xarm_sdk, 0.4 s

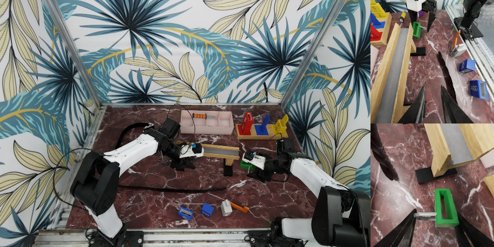R 269 -255 72, 32 48 -82, 91 -39 13, 63. L 261 11 136, -13 -73 -67, -99 16 1, 29. Camera -116 55 865, 63 -1 -77, -1 -100 1
right.set_servo_cartesian([269.5, -254.7, 71.8, 171.2, -33.9, 71.7])
right.set_gripper_position(578)
left.set_servo_cartesian([261.4, 11.1, 136.3, 178.9, -47.8, -98.6])
left.set_gripper_position(265)

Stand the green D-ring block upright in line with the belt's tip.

right.set_servo_cartesian([236.9, -249.7, 92.7, 173.1, -13.1, 76.8])
right.set_gripper_position(197)
left.set_servo_cartesian([261.2, 11.0, 136.4, 178.8, -47.8, -98.7])
left.set_gripper_position(271)
